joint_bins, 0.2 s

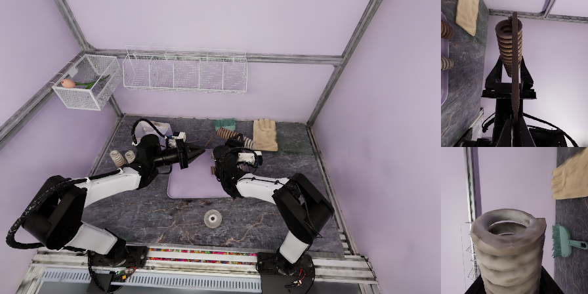R joints 44 98 51 37 63 98, 407 -127 220, 94 -34 -9, -8 2 -100, 47. L joints -26 86 43 37 42 -90, 331 21 243, 37 -93 -8, 11 -5 99, 5. Camera -107 -62 824, 62 1 -79, 4 -100 1

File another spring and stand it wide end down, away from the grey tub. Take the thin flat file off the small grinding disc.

128 128 128 128 128 128 4 127 123 120 130 128 127 0
